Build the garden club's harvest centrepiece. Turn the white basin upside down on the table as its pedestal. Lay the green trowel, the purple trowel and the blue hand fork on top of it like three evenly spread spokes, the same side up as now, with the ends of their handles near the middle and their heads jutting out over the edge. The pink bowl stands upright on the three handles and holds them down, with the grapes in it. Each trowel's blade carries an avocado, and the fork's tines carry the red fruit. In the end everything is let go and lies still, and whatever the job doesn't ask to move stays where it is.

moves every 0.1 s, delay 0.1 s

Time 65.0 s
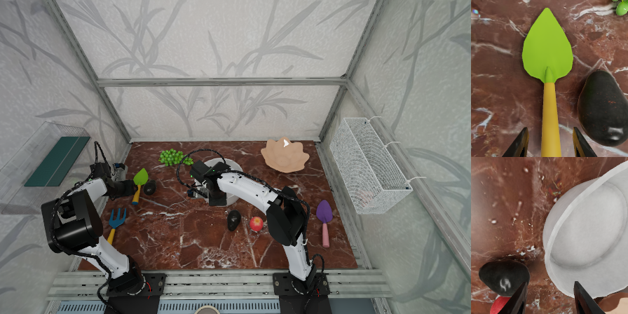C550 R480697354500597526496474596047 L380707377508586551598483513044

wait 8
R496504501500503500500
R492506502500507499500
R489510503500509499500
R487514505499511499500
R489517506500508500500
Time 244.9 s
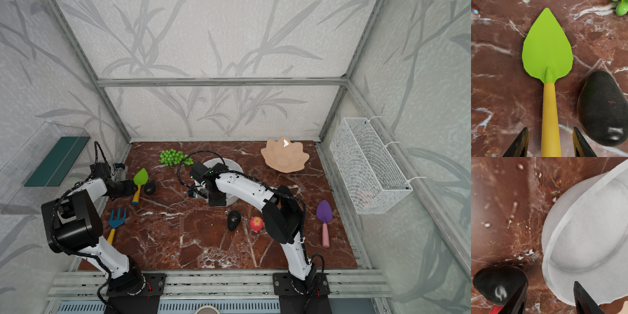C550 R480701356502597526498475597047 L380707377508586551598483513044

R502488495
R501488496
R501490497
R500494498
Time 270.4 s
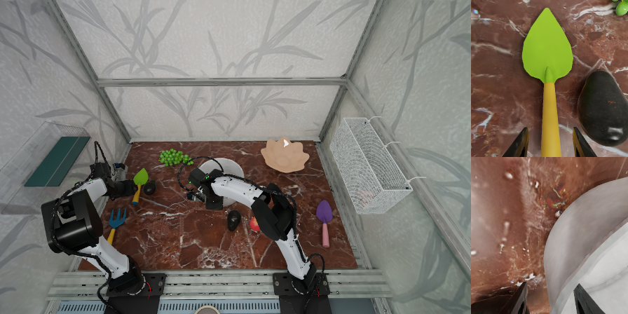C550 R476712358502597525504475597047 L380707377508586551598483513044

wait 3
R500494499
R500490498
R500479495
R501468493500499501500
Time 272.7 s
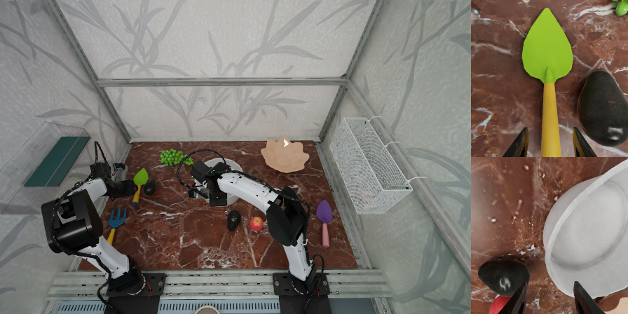C550 R480697354500597526496474596047 L380707377508586551598483513044

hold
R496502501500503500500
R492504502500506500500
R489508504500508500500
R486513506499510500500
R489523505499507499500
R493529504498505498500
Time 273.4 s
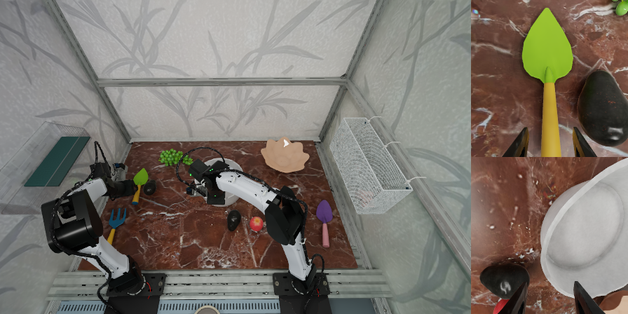C550 R478697356500596526502474596047 L380707377508586551598483513044

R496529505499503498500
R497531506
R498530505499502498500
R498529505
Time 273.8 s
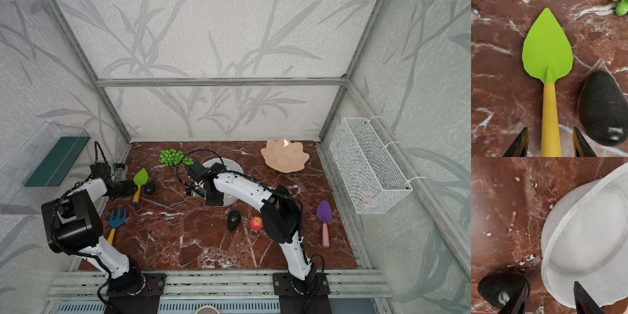C550 R477701356500597526503474597047 L380707377508586551598483513044

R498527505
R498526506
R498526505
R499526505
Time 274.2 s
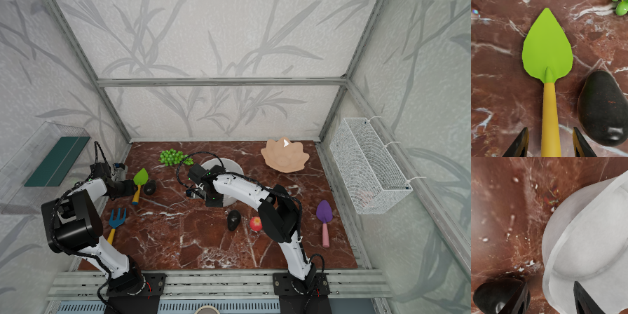C550 R476704357500597526504474596047 L380707377508586551598483513044

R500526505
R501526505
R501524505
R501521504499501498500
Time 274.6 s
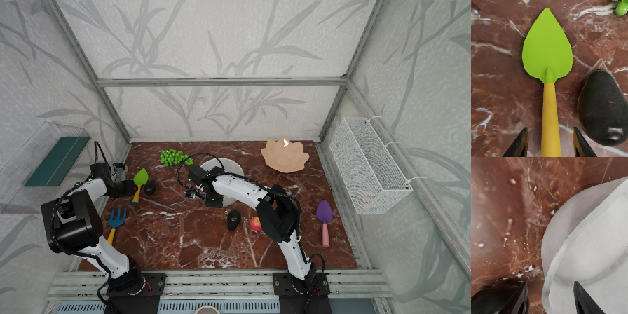C550 R476707358500596526504474596047 L380707377508586551598483513044

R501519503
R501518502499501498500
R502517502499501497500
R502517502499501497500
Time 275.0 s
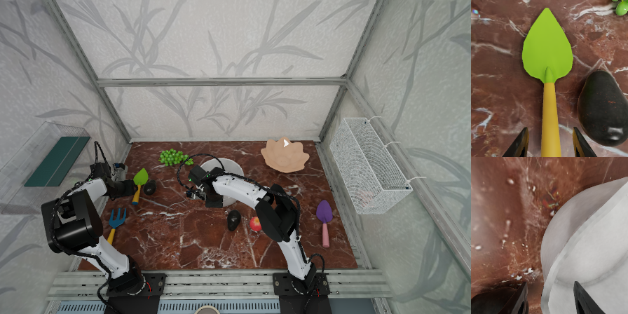C550 R476708358500596526504474596047 L380707377508586551598483513044

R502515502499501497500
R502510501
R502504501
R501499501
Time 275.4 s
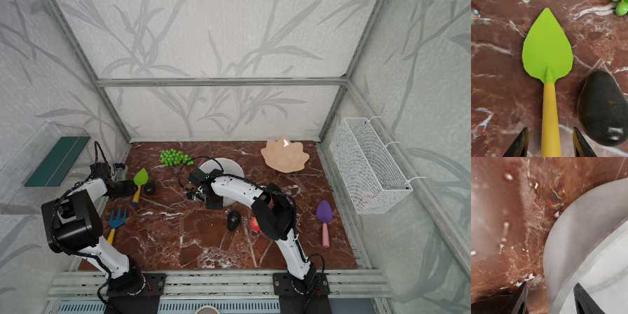C550 R476712358502597525504475597047 L380707377508586551598483513044

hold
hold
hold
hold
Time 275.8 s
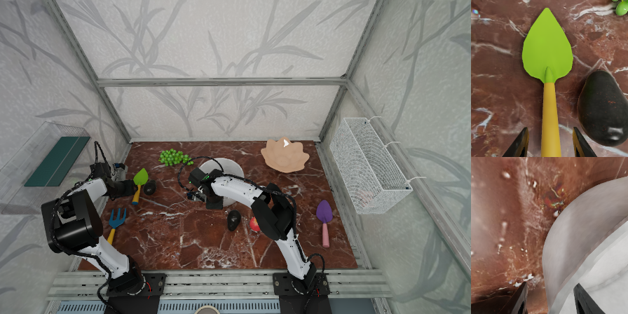C550 R476712358503597525504474597047 L380707377508586551598483513044

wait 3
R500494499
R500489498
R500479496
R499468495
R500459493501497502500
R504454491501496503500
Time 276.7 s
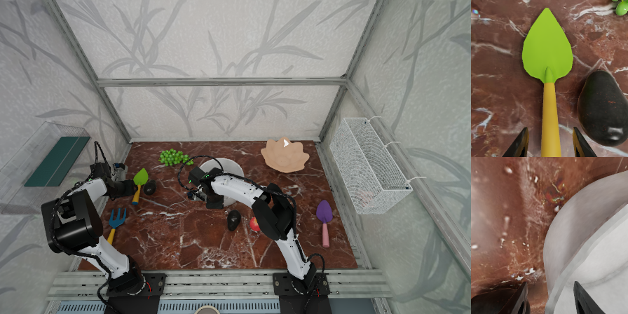C550 R477710358504597524504476597047 L380707377508586551598483513044

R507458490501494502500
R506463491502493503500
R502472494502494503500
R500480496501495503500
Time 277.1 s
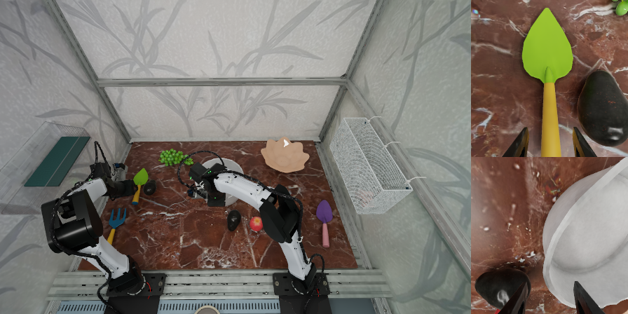C550 R479701356503597525502475597047 L380707377508586551598483513044

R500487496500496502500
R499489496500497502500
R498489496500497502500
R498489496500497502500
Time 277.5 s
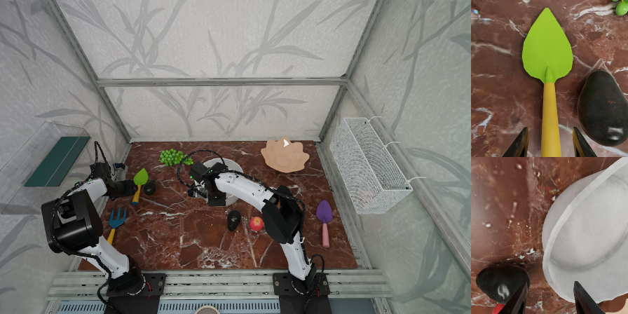C550 R480700356503597525501475597047 L380707377508586551598483513044

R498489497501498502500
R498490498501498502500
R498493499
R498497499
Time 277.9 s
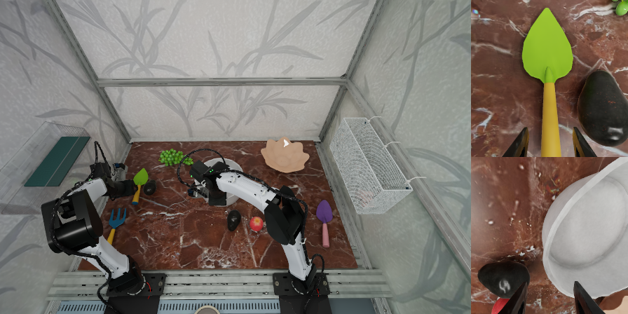C550 R480698355502597526499474597047 L380707377508586551598483513044

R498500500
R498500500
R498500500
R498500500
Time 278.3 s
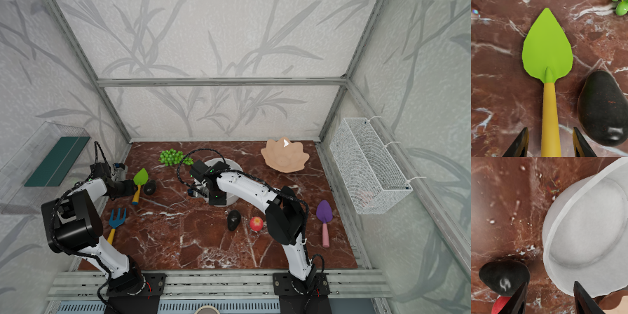C550 R480697355501597526499474597047 L380707377508586551598483513044

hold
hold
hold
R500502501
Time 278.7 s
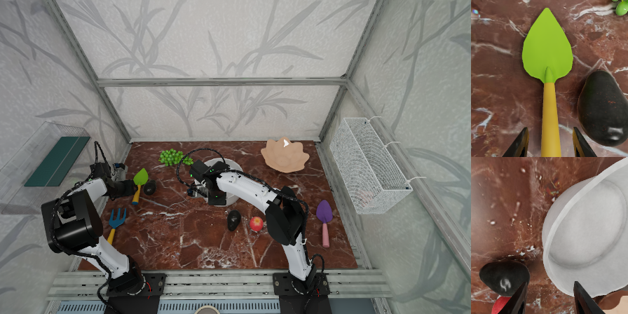C550 R479697355501597526499474596047 L380707377508586551598483513044

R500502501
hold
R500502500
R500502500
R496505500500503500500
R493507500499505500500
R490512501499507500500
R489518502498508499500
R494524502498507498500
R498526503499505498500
